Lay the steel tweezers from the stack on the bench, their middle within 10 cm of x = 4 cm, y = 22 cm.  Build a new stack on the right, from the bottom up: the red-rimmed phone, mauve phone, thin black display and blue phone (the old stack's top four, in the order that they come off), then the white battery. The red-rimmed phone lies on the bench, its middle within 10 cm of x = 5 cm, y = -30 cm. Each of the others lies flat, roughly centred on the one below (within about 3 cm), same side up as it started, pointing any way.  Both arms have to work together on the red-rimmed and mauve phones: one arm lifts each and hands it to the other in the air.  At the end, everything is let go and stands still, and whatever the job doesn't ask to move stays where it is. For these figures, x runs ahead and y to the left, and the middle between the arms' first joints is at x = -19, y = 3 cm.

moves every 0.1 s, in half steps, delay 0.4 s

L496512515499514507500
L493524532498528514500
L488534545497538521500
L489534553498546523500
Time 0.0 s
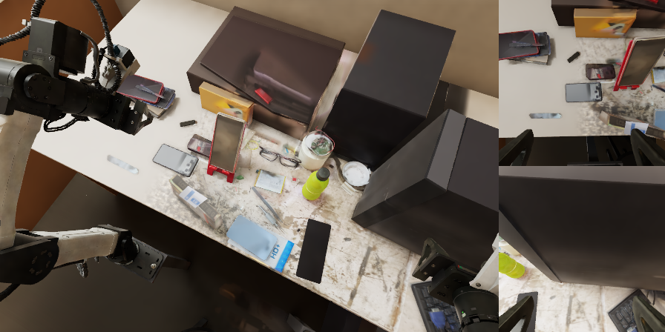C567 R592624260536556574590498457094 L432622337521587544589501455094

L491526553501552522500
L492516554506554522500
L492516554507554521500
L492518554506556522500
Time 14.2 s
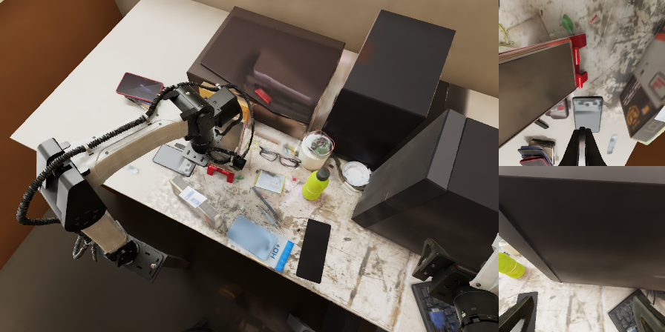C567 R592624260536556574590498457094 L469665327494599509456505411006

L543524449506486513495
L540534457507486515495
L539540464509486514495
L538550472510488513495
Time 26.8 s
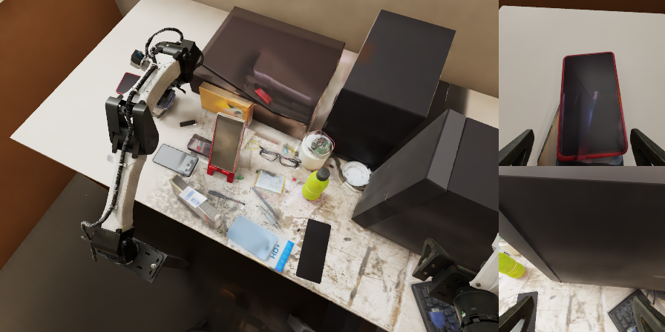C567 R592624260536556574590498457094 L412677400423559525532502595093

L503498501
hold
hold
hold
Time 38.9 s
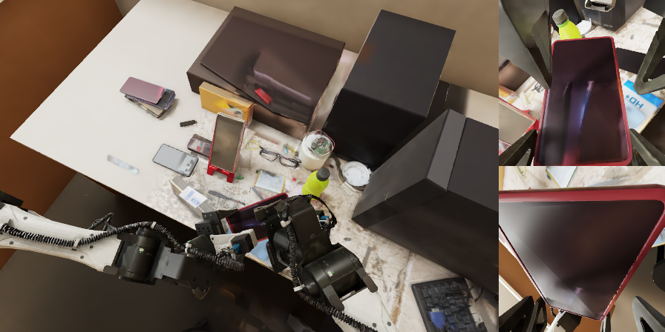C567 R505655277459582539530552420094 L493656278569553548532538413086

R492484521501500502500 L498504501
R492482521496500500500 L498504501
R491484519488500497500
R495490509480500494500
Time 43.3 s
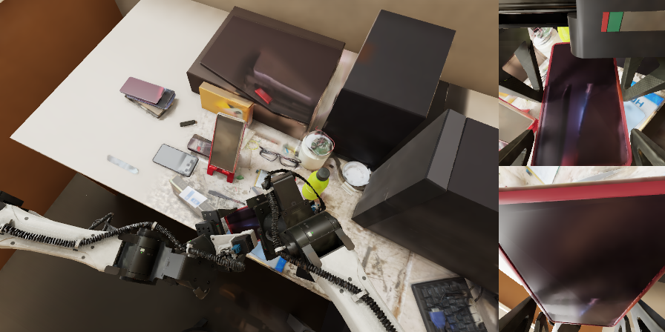C567 R502658281463590524532536413090 L493657278569554548531538413093

R524540520 L427482505
R537544509 L415492526500494504500
R547546492499496494490 L408510540501492511500
R555538477498494496490 L410526553502486514500
R556522468499492498490 L414532562502480514500
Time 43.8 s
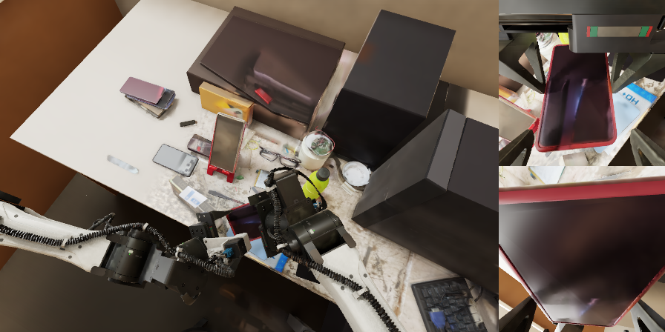C567 R503658283462589526530538412090 L490652276572552547530537412093

R555504461502492499490 L425536570501470513500
R553492458504492500490 L433538575501464511500
R552496451502496499490 L439536579501458506500
R553508447497500499490 L442534584499454503500
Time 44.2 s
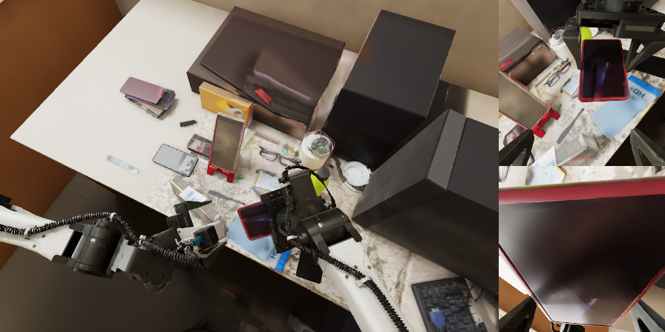C567 R511665285465590525528535411089 L478648281572549549535534413093

R553518443490504498490 L444530583500452500500
R553522443488506497490 L448524583498450496500
R552524441486510498490 L454520581498452492500
R552528436483514497490 L458514581499450487500
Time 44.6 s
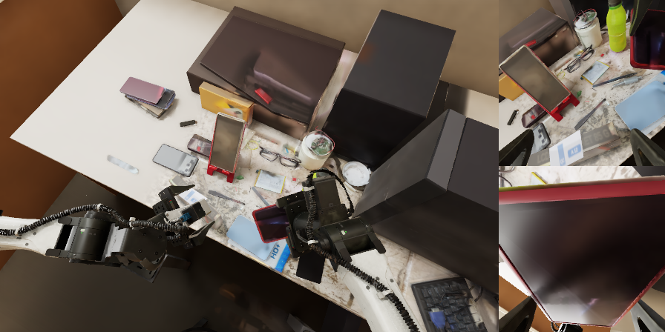C567 R520664283465589528526538411089 L469651293562549560550535420093

R551530434481516498490 L460510580500452485500
R549532435479518498490 L465508580501452484500
R552532436478520499490 L465512580501452484500
R551534434477522498490 L466514580500454485500
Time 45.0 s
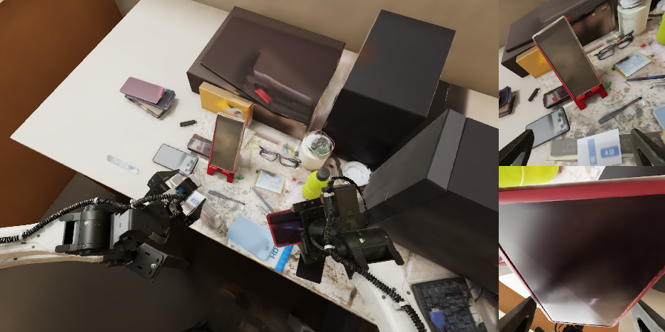C567 R528666279468590529518536408089 L460655306545550574568534435093

R549534433478522499490 L466514580501454484500
R548534432478522499490 L465512582502454481500
R549534433478522499490 L467512581502454481500
R549534433476522500490 L465512582504454480500
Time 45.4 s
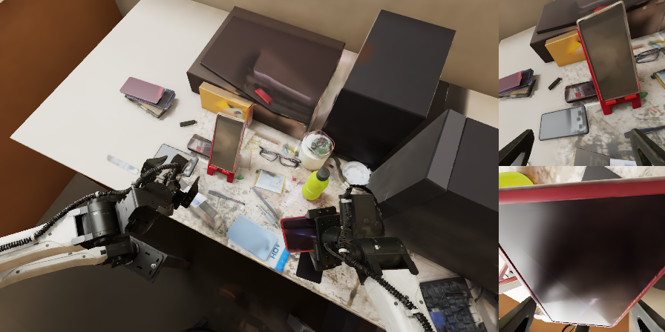C567 R536669276471592527510531406089 L454657317529548583582531453093

R548534432476522500490 L467508581504454480500
R545534431476522500490 L466500584508452479500
R543536427475520503490 L465492587510452478500
R542536428475520503490 L467484590511450477500
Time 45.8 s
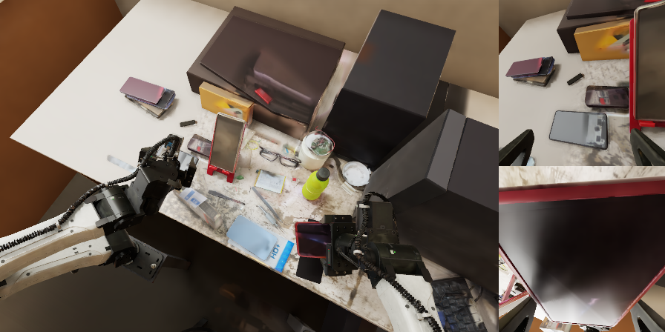C567 R545673272474593526496526403089 L446661331507548587593528477093

R541536426475518503490 L465484591514448478500
R536538426476516505490 L465490591513448481500
R534542425474514505490 L462496588511448482500
R532544426472514506490 L457498588511448482500
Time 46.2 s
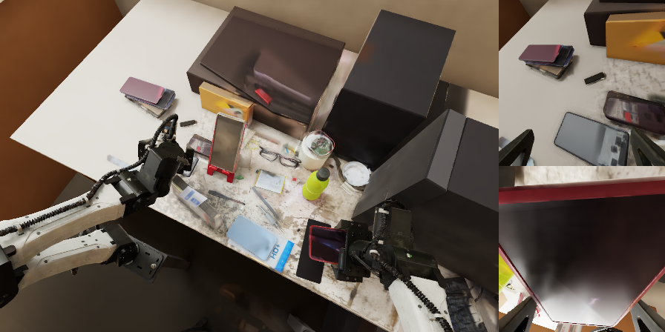C567 R555677268477594524482520404089 L439666342489550586597525498093

R530544427473512508490 L456500586512448483500
R528548427471512509490 L453506584510448484500
R525550426471512509490 L452512582508446488500
R522550428471510509490 L449516576504446489500
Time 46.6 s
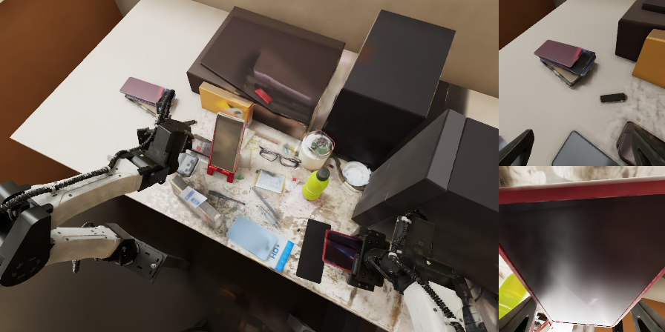C567 R564680264479595524468516407089 L434667355472550582596519521093

R512548435474506510490 L447524571500446491500
R504548441477502508490 L443532562497446493500
R493548451481498507490 L438538557493446494500
R486550456483496506490 L439542555491446495500
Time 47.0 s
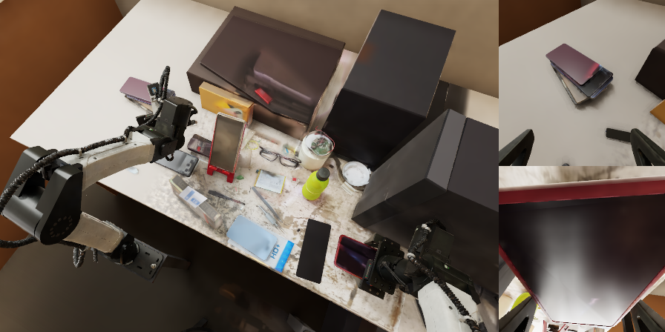C567 R572683260480596521458511410089 L429667368459549577590511541093

R483546459485494505490 L438544551489448496500
R482544462486494504490 L438546546488448497500
R482534462486494502490 L451542518486460502500
R482528462486494504490 L452542511484462503500
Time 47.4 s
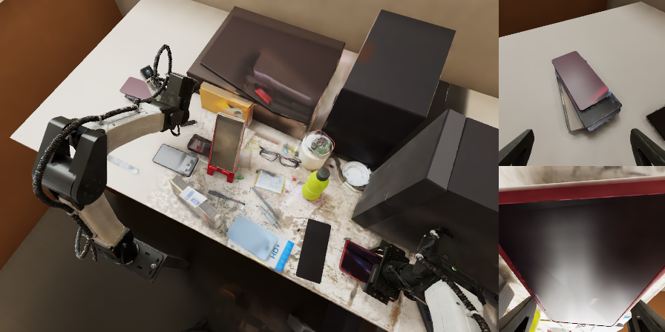C567 R576689256478596518452506412089 L423669384444551566576501564093

R482526462485494505490 L456542505482466504500
R480528461485494505490 L454540515484466503500
R479526459483496506490 L457540498485472505500
R478526457483496506490 L459542488481474507500
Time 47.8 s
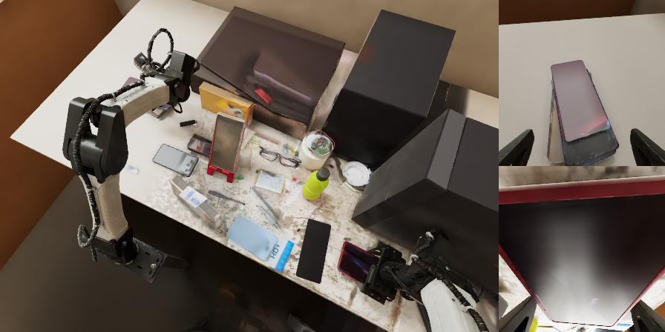C567 R576692256479596518453506412089 L417671396435554554561496579093

R478524457483496506490 L465538487481478507500
R478526457483496506490 L467536495484480508500
R478524457483496506490 L465536490482480508500
R478524457483496506490 L465538487482482508500
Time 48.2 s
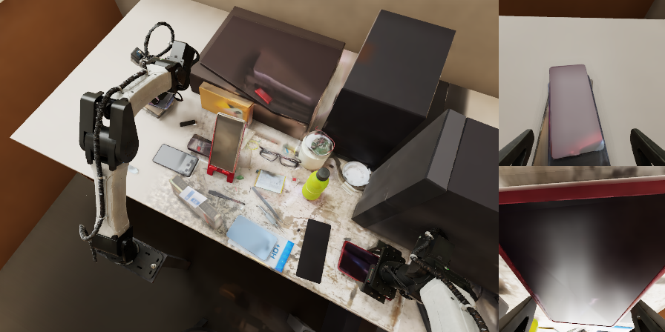C567 R576693257479596519453507412089 L414673402431556546551493586093

R477524455483496506490 L468538488482482508500
R477524455483496506490 L469538486480484509500
R477524455483496506490 L469536486480484509500
R477522455483496506490 L472536478480486509500
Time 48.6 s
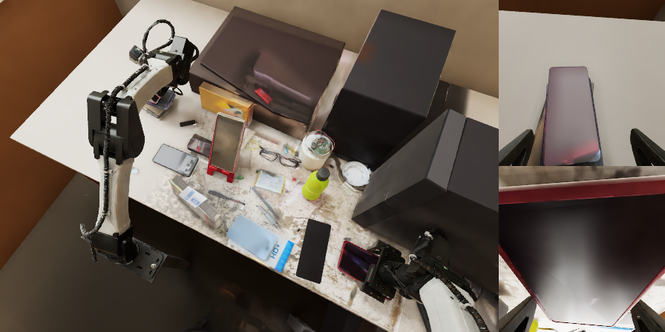C567 R577694257479596519453507412089 L413674405429558541545492589093

R481518463485496505490 L474534472480488509500
R486510474488496503490 L475534470481492511500
R489504481491496504490 L477534473483492510500
R489502485493498503490 L477534475483494510500
